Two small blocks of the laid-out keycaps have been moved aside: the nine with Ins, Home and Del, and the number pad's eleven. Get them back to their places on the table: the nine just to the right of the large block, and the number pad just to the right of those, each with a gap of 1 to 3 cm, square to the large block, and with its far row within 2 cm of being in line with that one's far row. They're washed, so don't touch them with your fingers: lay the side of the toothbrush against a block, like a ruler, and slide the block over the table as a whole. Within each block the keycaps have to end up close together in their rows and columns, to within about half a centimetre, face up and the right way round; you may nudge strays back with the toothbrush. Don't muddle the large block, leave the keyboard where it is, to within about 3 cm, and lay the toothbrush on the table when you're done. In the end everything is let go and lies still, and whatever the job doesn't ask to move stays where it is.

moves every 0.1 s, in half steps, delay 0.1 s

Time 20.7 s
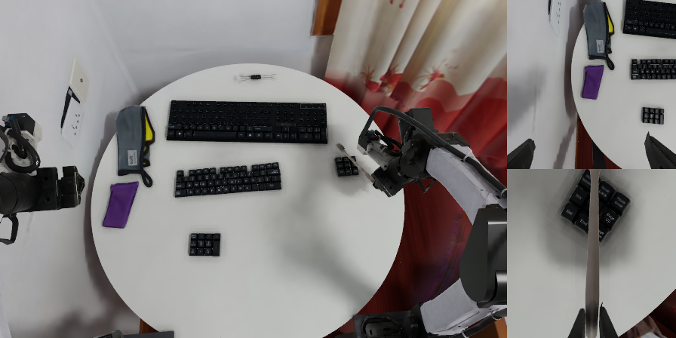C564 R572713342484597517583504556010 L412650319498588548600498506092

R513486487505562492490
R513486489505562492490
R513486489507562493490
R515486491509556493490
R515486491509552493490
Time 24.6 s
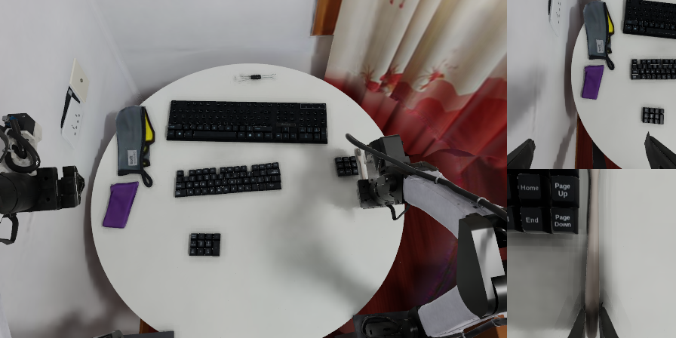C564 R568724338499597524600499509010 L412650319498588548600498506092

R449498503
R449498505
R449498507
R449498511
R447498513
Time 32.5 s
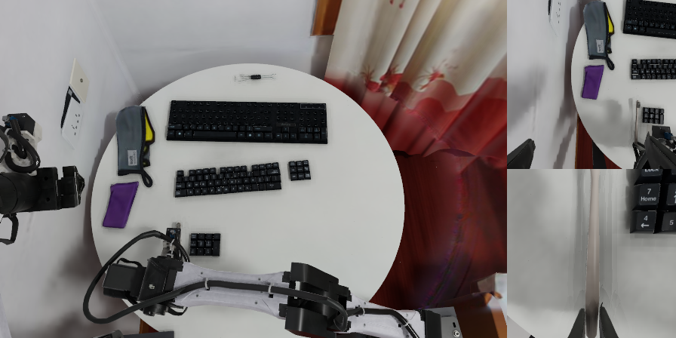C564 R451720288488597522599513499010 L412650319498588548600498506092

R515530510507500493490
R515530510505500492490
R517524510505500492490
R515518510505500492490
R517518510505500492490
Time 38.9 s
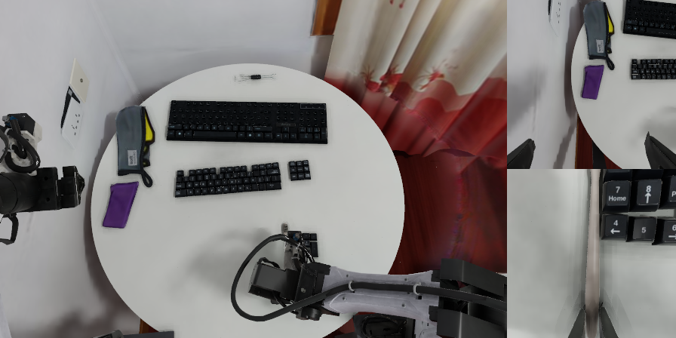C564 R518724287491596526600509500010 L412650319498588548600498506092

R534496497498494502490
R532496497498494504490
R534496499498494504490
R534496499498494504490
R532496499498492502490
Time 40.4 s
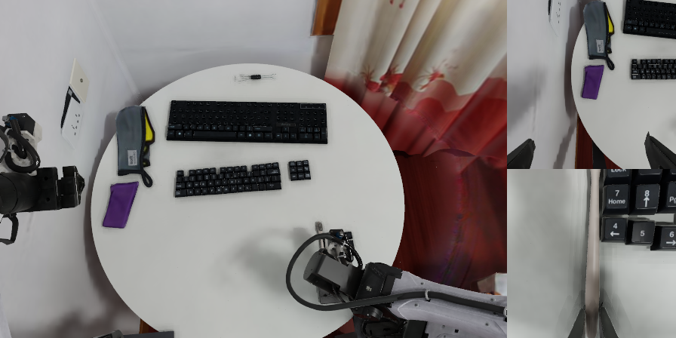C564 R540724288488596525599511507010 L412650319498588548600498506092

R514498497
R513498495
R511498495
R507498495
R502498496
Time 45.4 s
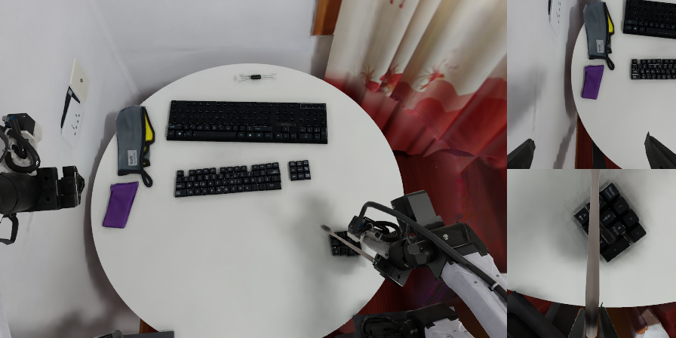C564 R566711296479598508552504586010 L412650319498588548600498506092

R529498509507430507490
R527496509507430507490
R527498509507430507490
R527498509507430507490
R524500506507438507490
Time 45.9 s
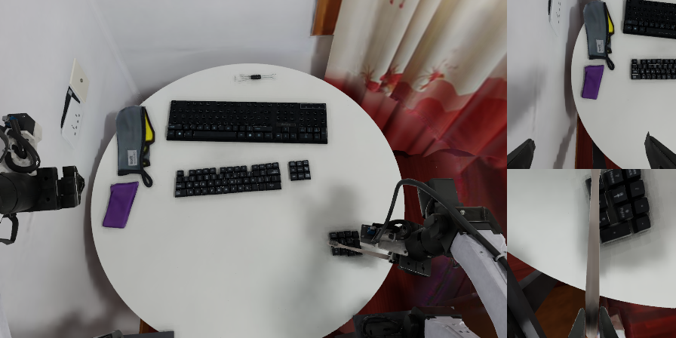C564 R574711298478597500518504598010 L412650319498588548600498506092

R520502506507444507490
R510512503505458507490
R502524500503470506490
R496536498503482506490
R495544491499490506490
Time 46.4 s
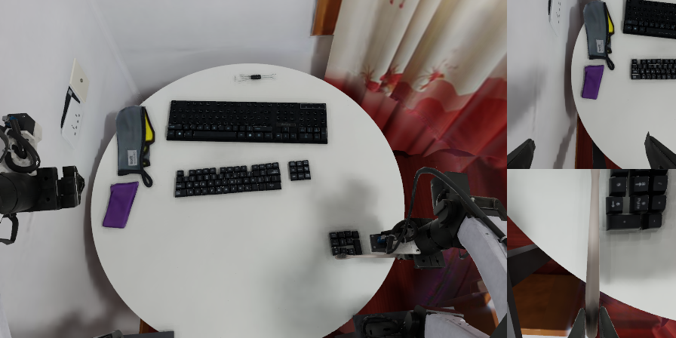C564 R578713301477597500494499600010 L412650319498588548600498506092

R492544479493494507490
R490540479493496507490
R490536481495498506490
R490532481495500506490
R488530479493500507490
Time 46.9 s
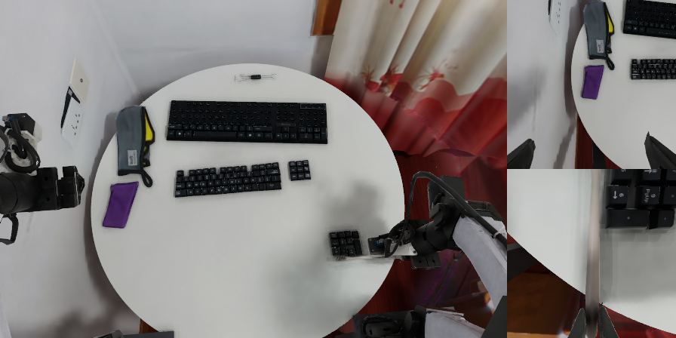C564 R578719301477597499492499600010 L412650319498588548600498506092

R488528479493500507490
R490530479493500507490
R490530481495500506490
R488524481493500505490
R488518479493500505490
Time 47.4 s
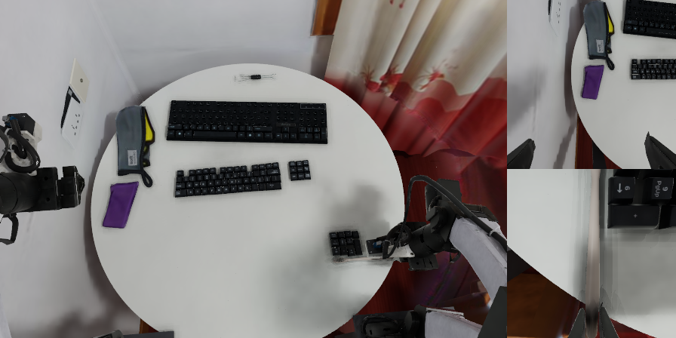C564 R579722301477597499492499600010 L412650319498588548600498506092

R490514481493500505490
R490514481495500506490
R490514481495500506490
R490514481495500506490
R491508485495500506490
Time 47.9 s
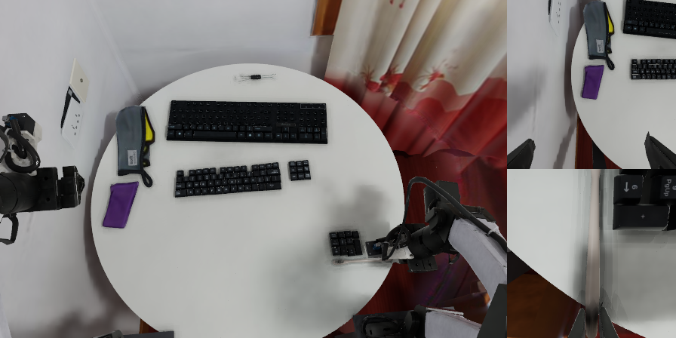C564 R578723299476597497492501600010 L412650319498588548600498506092

R493504493
R496502496
R498502496
hold
hold
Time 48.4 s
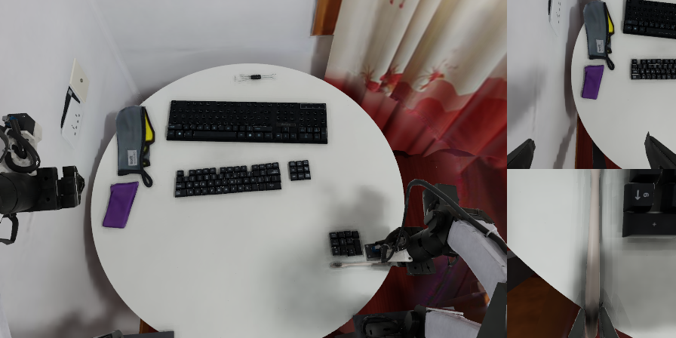C564 R577724298474597496492502600010 L412650319498588548600498506092

hold
R500500504
R499500508
R498500518
R499496530
R500496542
R499496548
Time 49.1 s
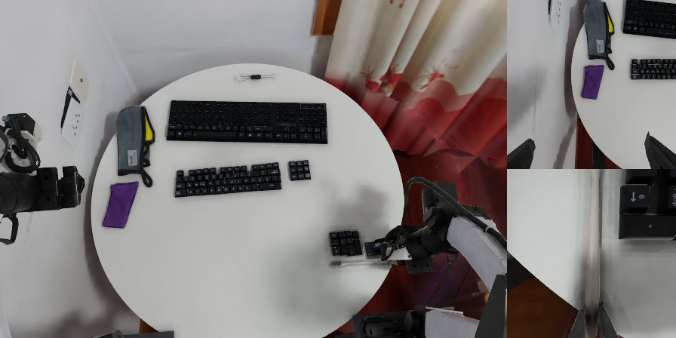C564 R577724300473596495492503600010 L412650319498588548600498506092

R499498552
R499498552
R501496552
R499496552
R499496554
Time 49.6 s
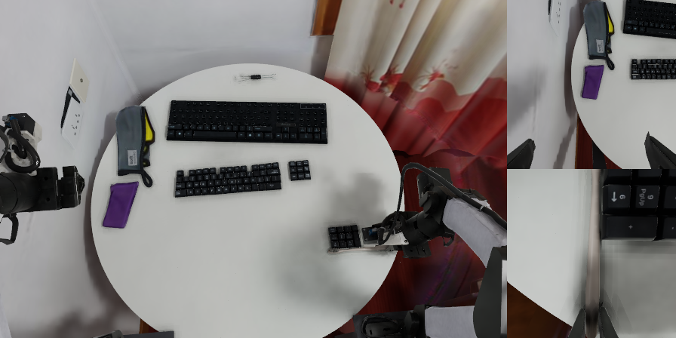C564 R576724309473596495492503600010 L412650319498588548600498506092

R499496554
R499496554
R499496554
R499496554
R499496554
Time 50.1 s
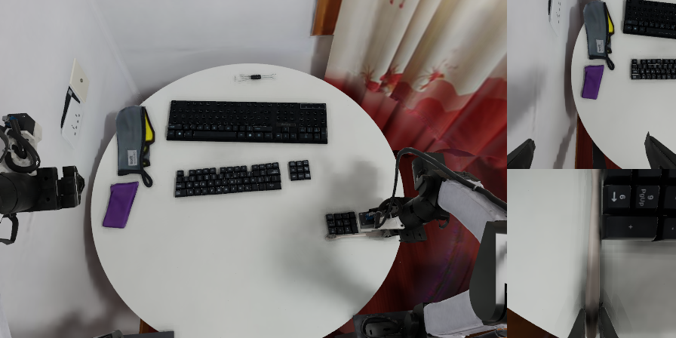C564 R576724317473596495491503600010 L412650319498588548600498506092

R499496554
R499496554
R499496554
R499496554
R499496552
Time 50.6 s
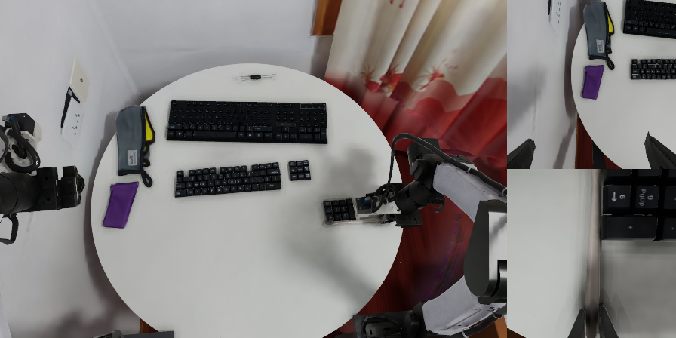C564 R575724326473596495491502600010 L412650319498588548600498506092

R497496552
R497496552
R497496552
R499498552
R499498550
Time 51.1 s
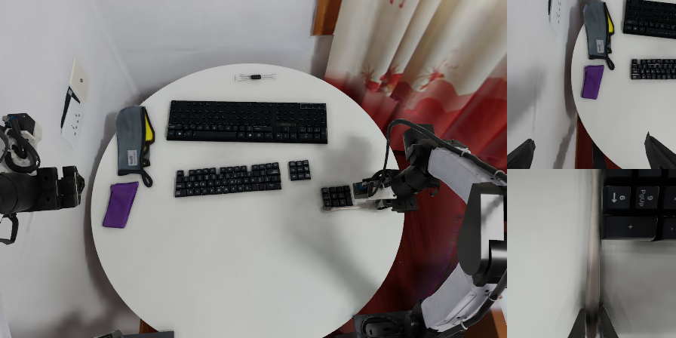C564 R575724335473596497491501600010 L412650319498588548600498506092

R497498548
R497498548
R497498548
R497498548
R498498546
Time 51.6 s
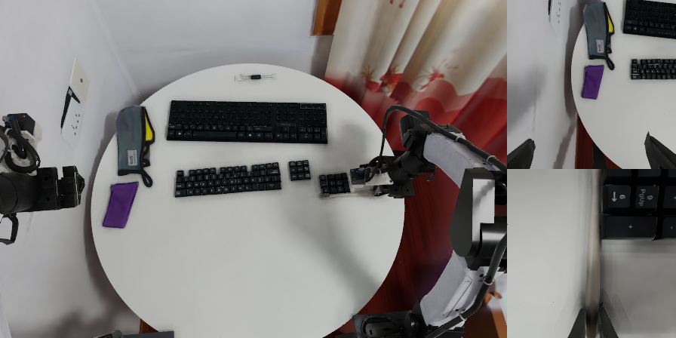C564 R574724344473596497491501600010 L412650319498588548600498506092

R496498540
R497498534
R497498530
R499498528
R499498528
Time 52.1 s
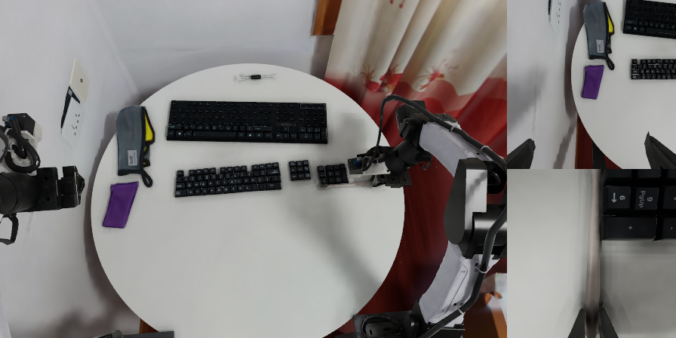C564 R574724349473596497491501600010 L412650319498588548600498506092

R500498524
R498498522
R498498520
R498498516
R499498512
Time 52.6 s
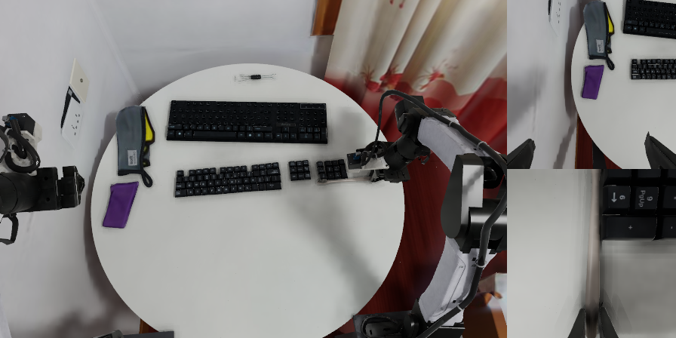C564 R574724352473596497492501600010 L412650319498588548600498506092

R499498510
R499500510
R499500506
R502500504
R504500502
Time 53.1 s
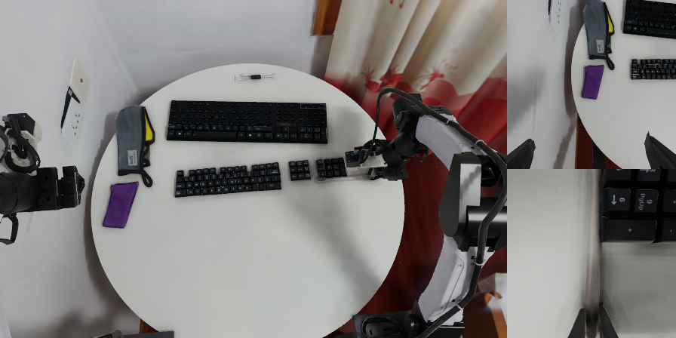C564 R573724353473596497492501600010 L412650319498588548600498506092

R504500500
R504502498
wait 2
R503500490500498500490
R504500482498498500490
R503502464
R505502446496498500490
R506500442
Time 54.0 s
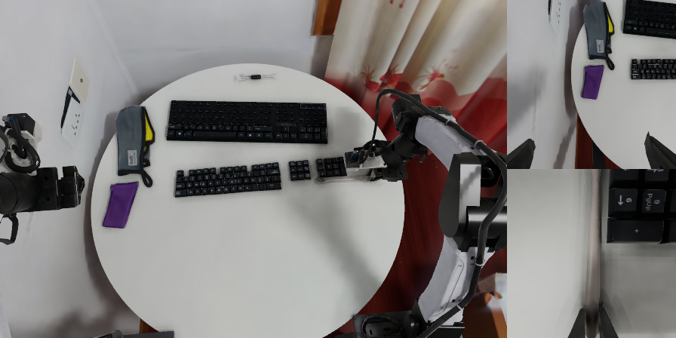C564 R573724350474596495492503600010 L412650319498588548600498506092

R507500446
R507500465502498500490
R506500475504498500490
R506500484
R505500486
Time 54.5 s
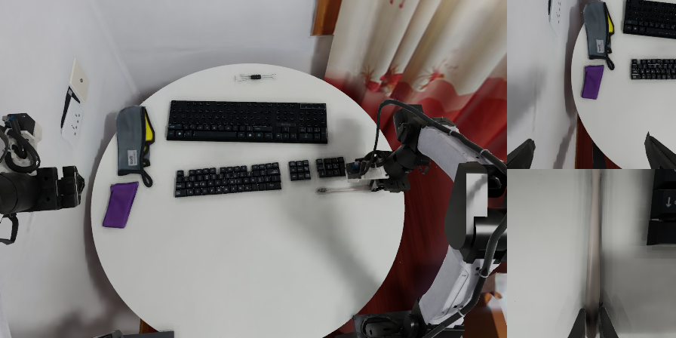C564 R573724345474597496492502600010 L412650319498588548600498506092

R505500486502498502524
R505500486502498502524
R505500488500498502518
R504500498
hold
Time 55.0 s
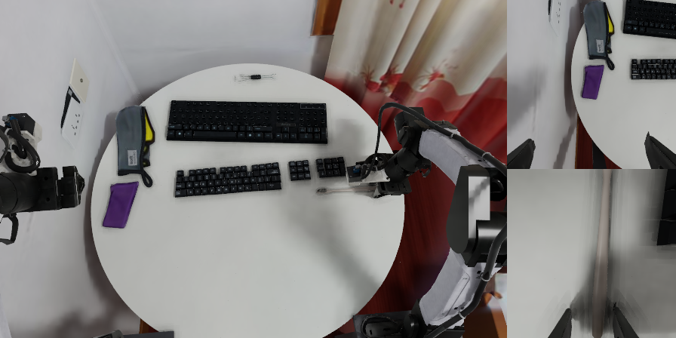C564 R573724344474597496491502600033 L412650319498588548600498506092

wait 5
R501488508504500498500
R500474518510500499500
R502446524512500499500
R501418528514500499500
R496392524512500501500
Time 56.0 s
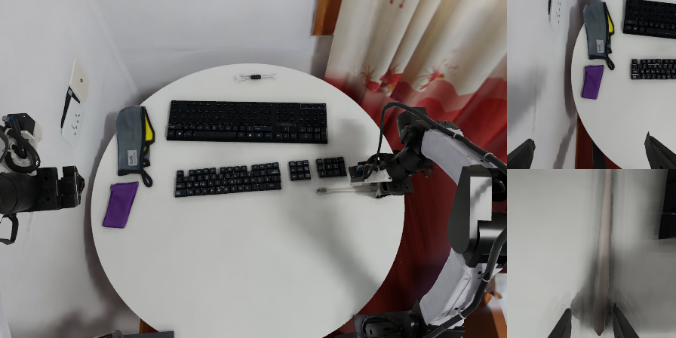C564 R575722343475597495491503600033 L412650319498588548600498506092

R492382517510500501500
R493404511506500503500
R493426511506500503500
R491452513508498503500
R492464515510500503500
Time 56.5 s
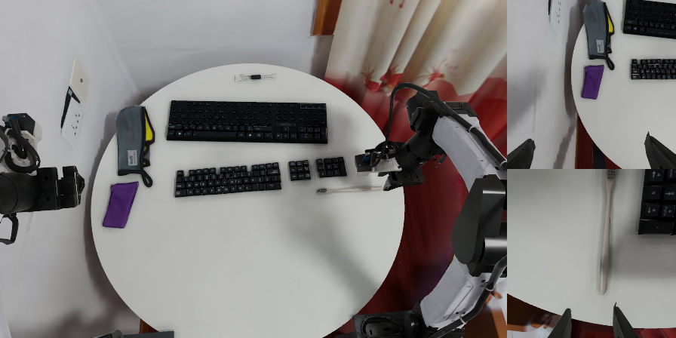C564 R575708342475597492491506599033 L412650319498588548600498506092

R492468517510500503500
R492468517510500503500
R492468517510500503500
R492468517510500503500
R492474515510500503500
R491482509506500503500
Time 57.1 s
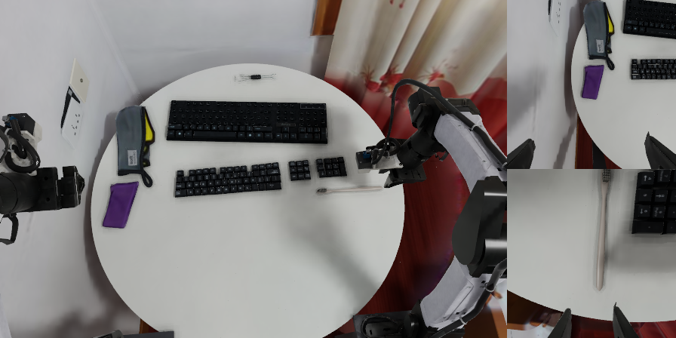C564 R575705344475597496491502600033 L412650319498588548600498506092

R492492503
R494498501
R496500500
hold
hold
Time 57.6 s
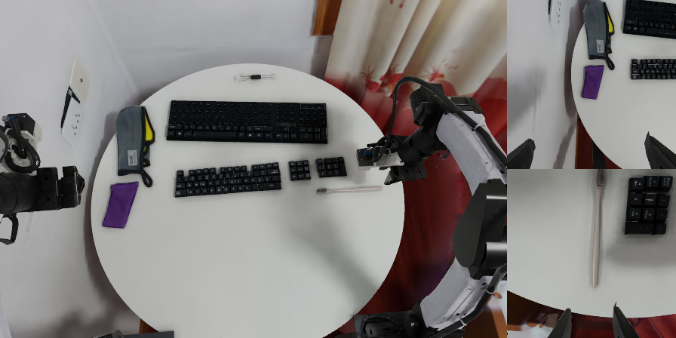C564 R574704344474597497491501600033 L412650319498588548600498506092

hold
hold
hold
hold
hold
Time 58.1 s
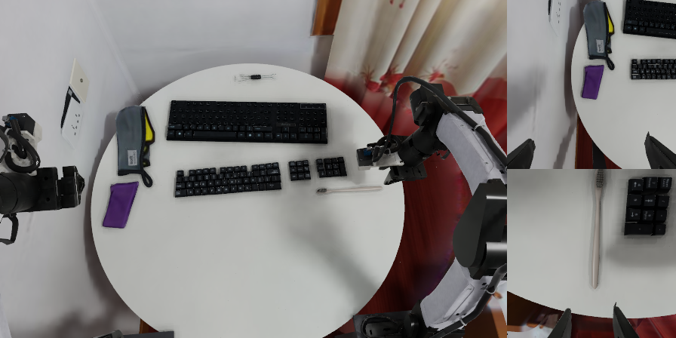C564 R574704344474597497492501600033 L412650319498588548600498506092

hold
hold
hold
hold
hold
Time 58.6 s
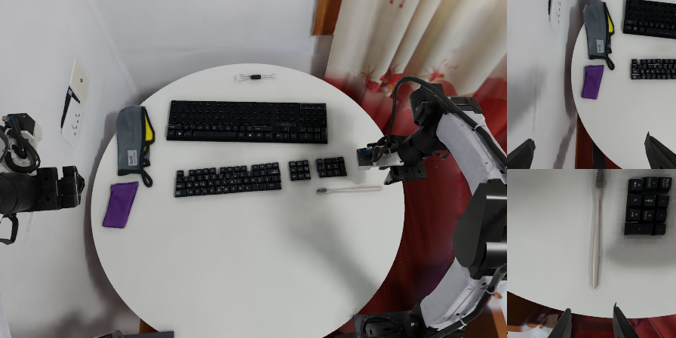C564 R574704344474597497492501600033 L412650319498588548600498506092

hold
hold
